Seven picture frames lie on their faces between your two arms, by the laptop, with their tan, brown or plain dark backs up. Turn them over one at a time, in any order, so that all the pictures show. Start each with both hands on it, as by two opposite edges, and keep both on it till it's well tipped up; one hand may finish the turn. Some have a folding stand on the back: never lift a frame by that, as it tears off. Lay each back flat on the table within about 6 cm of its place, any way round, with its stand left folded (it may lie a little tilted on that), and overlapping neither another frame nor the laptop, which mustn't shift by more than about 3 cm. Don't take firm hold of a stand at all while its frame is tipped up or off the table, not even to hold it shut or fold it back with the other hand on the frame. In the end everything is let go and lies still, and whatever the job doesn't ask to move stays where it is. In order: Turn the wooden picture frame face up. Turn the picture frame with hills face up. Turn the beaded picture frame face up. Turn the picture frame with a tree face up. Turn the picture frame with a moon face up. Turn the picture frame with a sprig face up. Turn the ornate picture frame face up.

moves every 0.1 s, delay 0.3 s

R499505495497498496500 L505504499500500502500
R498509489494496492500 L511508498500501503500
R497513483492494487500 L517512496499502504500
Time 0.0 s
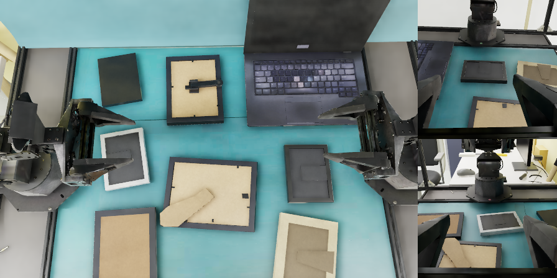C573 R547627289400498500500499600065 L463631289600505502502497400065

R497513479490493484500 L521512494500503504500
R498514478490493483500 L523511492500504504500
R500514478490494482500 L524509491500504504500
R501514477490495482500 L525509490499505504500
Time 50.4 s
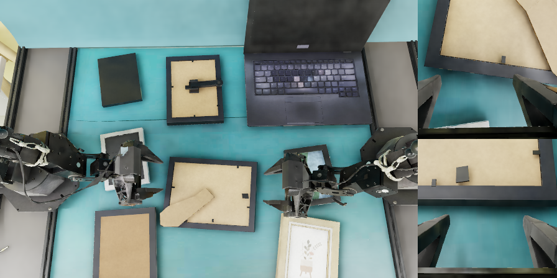C573 R532699276429570505507500600065 L467695284574567502505497400065

R498495498
R499497500
R499498500
hold
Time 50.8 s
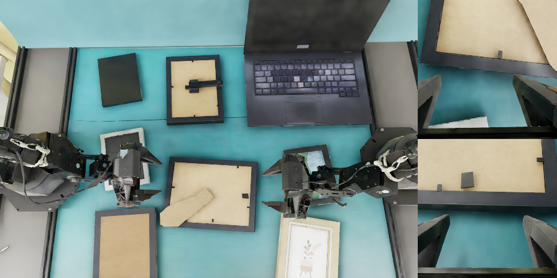C573 R531697276428569504506500600065 L467696283574568501503498400065

hold
hold
R499506500500501498500 L499506501500500502500
R497511499500502497500 L497511502501501503500
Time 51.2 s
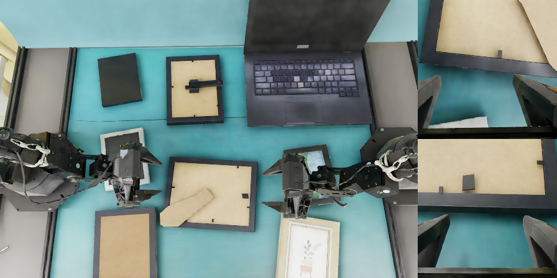C573 R530697276427569504506500600065 L466696283574568501503498400065

R497513499501502497500 L498510503
R499514499501501497500 L500509503500500502500
R500513499501500497500 L501508502
R500512500501500497500 L502508501
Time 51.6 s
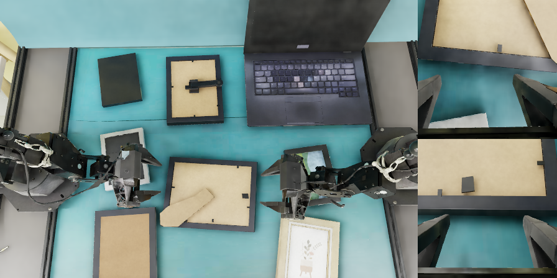C573 R529698275428569505507501600065 L466699283572569500502498400065

R500511500500500497500 L503507501500500501500
R500510500 L505505501
R499510500500500497500 L506504501
R500508501 L505502501
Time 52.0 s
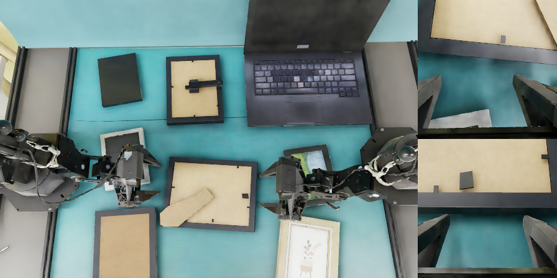C573 R529701275430571506508500600065 L465702284570571500502498400065

R500506501 L503501501
R502506502 L501501501
R501505502 L501501501
R502505502 L501501501
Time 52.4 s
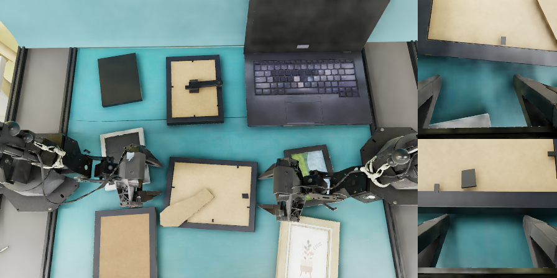C573 R529703275431572505507500600065 L466703283571571500501498400065

R502505502 L501501501
R502505502
R502504502
R503505502
R503505502
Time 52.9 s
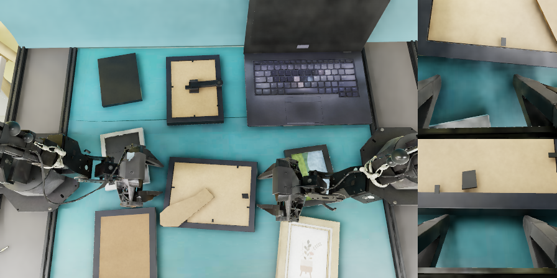C573 R528703274431572505507500600065 L466703283571571500501498400065

R503505502
R503504502
R503504502
R501502502 L501501501
R499500502500500499500
R499499502
R498499502 L501501501
R498500502 L503501501
R497500502 L503500501
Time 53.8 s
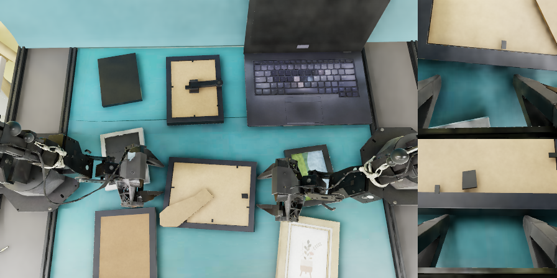C573 R528703274431572505507500600065 L467703283571571500501498400065

R496500503 L502500501
R495499503 L504499501
R494498504 L505499501
R494498504 L506498501
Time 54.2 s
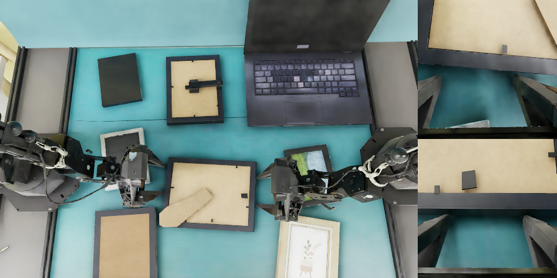C573 R528703275431573505507500600065 L467703284571571500501498400065

R494497504 L507497502
R494496505 L506497501
R494497505 L506497501
R494497505 L506497501
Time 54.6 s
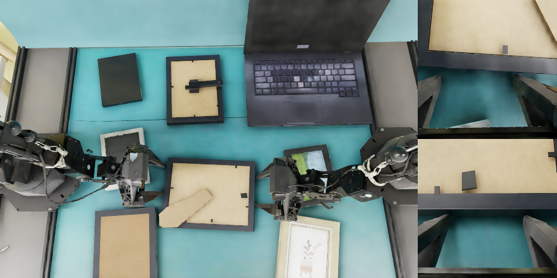C573 R527703275432573505507500600065 L467704283570572499500499400065

R494497504 L506497501
R494497503 L506497501
R494497503 L506497501
R494497503 L506497501
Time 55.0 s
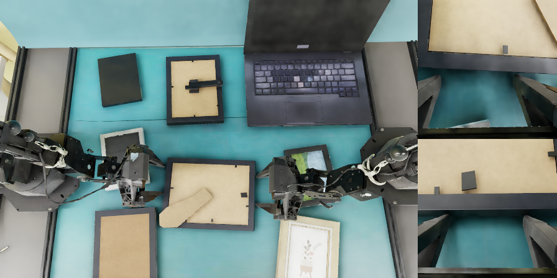C573 R527703275432573505507500600065 L467704283569572499500499400065

R494497503 L506497501
R494497503 L506497501
R494497503 L506497501
R494497503 L506497501
R494497503 L506497501
R494497503 L506497501
R493496504 L509494501
R492494505 L513491501498499498500
R492494505 L518482502493498498500
R492494504 L522474502488498499500
R492494504 L522473502484497495500
R492494504 L522472502482497490500
R492494504 L523471502482500487500
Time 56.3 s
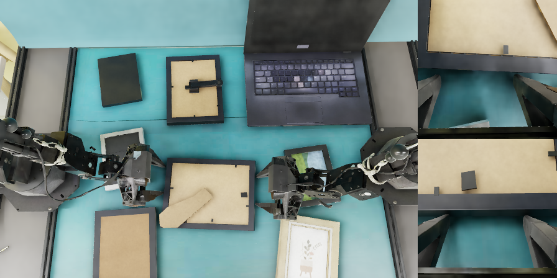C573 R527703275433574504506500600065 L467703283566575496500494400065

R492495504500502503500 L524469502482502487500
R493495503500501503500 L519473502488508487500
R494496503500501503500 L515477503494513488500
R495497502 L508483502498514487500
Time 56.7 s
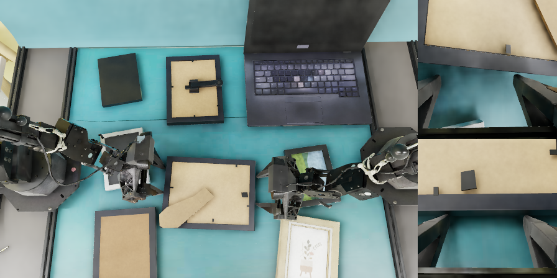C573 R527703275433574504506500600065 L468700283566573481501473404065

R496498502 L501488502498514487500
R497499501 L501487501498513485500
R498499501 L502486500498511484500
R499499500 L506482497500507486500
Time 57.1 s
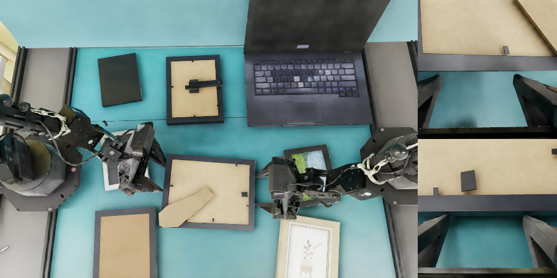C573 R527703276432573505506500600065 L469695283569562464482466408065

R499500499 L509479496501504489500
L512474495502503492500
R499500499 L514469495502502493500
L516467496503502494500
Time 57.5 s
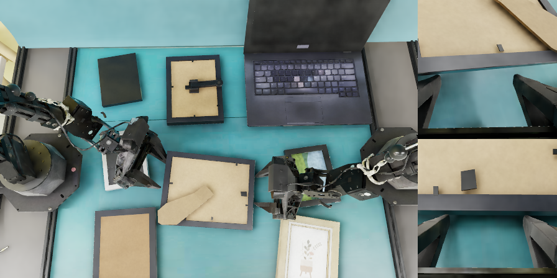C573 R527703276432573505507500600065 L469693284573553458472467410065

L515469496502502494500
L513472496502502495500
L511478496502502495500
L510480497502502495500
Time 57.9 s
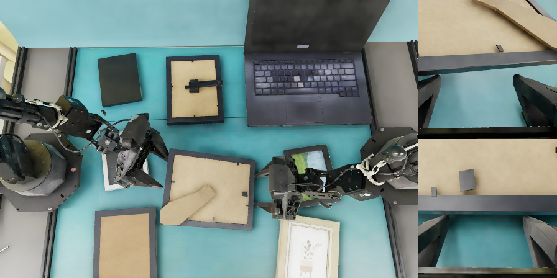C573 R527703276432573505507500600065 L472686284575551458471468410065

L510481497502501495500
L510481498502501495500
L509482497501501495500
L510481498501501495500
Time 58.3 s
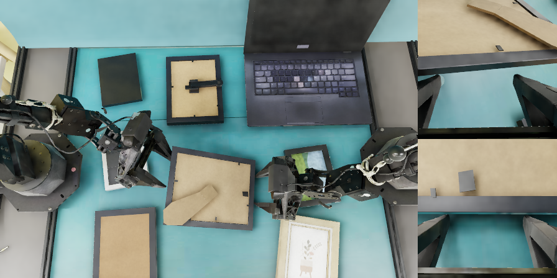C573 R526703276431573505508500600065 L474682283575551458471469410065

L509481497501502495500
L508484497502502496500
L507486497502502496500
L506488497502502496500
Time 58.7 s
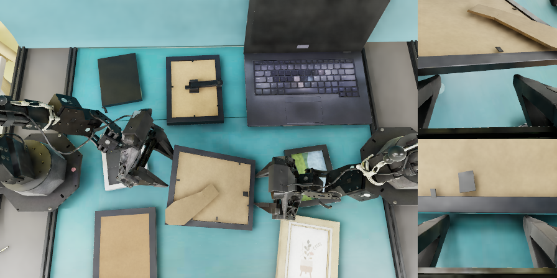C573 R526703276431572505508500600065 L476679283576550458471469410065

L505489498501501496500
L505488498501501495500
L505489498501501496500
L505491498501501496500
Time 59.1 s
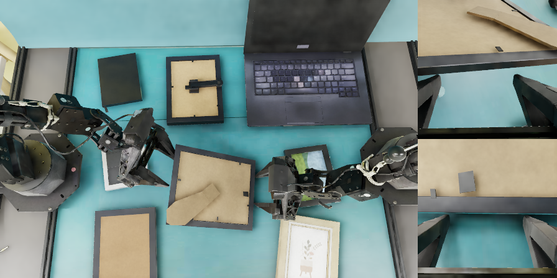C573 R526703275431572505507500600065 L476678283576551458471469409065

L503495499
L501497499
L500498499
hold
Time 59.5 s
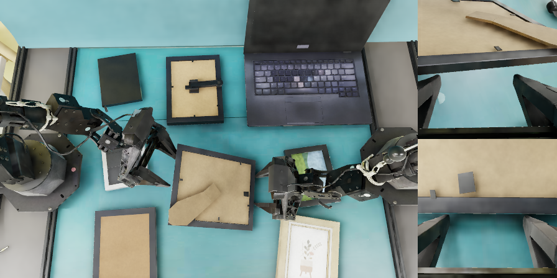C573 R526703275431572505507500600065 L477676283577549458469471409065

hold
hold
hold
R500498500 L503494499
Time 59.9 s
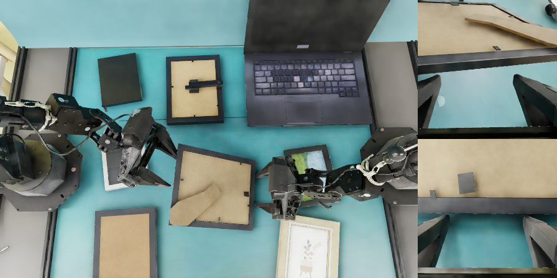C573 R526703275431572505507500600065 L478675283577548458469471409065

R500496500 L507488500501499499500
R488493501 L507479500504495497500
R477491502 L505473501506491495500
R466491503500500502500 L499474502508490495500
R462494505 L494479504508489496500
R461497505501501502500 L487488505507489497500
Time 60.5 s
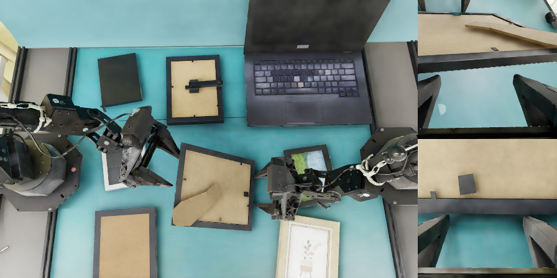C573 R525702275432573505507500600065 L479670282580547462470475408065

R462500506 L483493505507490498500
R462500506500501501500 L481496505506491499500
R462500507 L480497504506491500500
R461500507500501502500 L479499504505492501500
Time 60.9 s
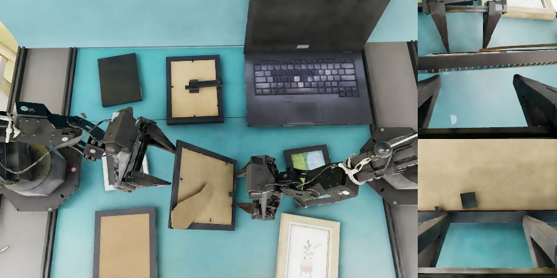C573 R512699275429570505507499600065 L478661282587543476480487403065

R461499507 L479500504505493502500
R460498507500501503500 L479501504504494502500
R461498507499501503500 L478503504504494502500
R461498507500501503500 L477503504503495503500
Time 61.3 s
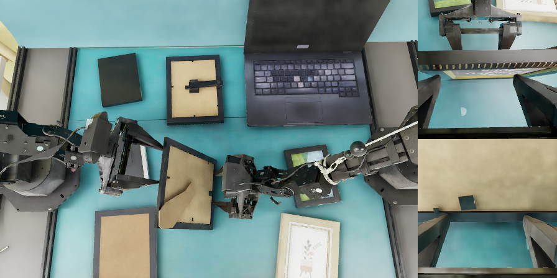C573 R498699276428569505507499600065 L472656283590541487488495401065

R461497507500500503500 L476504505502495503500
R465497507499501503500 L480505504501496503500
R471497507499501503500 L483507505500497504500
R487485505500501503500 L489509504500499505500
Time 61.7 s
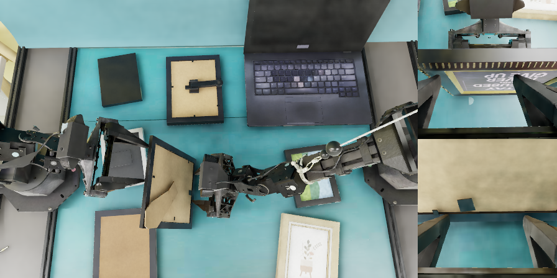C573 R485699277426567506507499600065 L464653283591540494494500400065

R502474504500501503500 L494511504499499505500
R510462502500501505500 L498511503498499505500
R513452501499500506500 L499510504498499504500
R513456500500500506500 L500510505499498504500
